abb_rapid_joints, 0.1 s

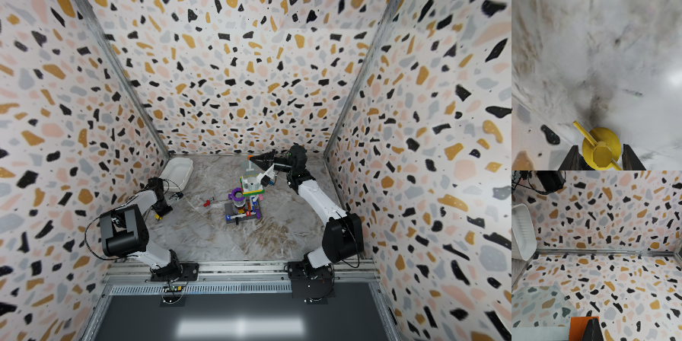R joints 17 86 70 18 -59 -89, 350 -47 382, 24 97 2, -2 -2 100, 0. L joints 18 92 53 -38 -14 64, 284 439 51, 15 29 -95, -67 -67 -31, 35. Camera -138 -48 898, 64 -2 -77, -1 -100 1
T_ROB_R: MoveAbsJ [17.2,86.4,69.8,18.5,-59.1,-88.6], vmax, fine, tool0;
T_ROB_R: g_MoveTo 0.0;
T_ROB_L: MoveAbsJ [18.2,92.1,53.5,-38.5,-14.4,63.7], vmax, fine, tool0;
T_ROB_L: g_MoveTo 35.4;

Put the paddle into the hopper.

T_ROB_R: MoveAbsJ [16.8,89.4,72.6,17.8,-59.7,-88.7], vmax, fine, tool0;
T_ROB_L: g_MoveTo 33.9;
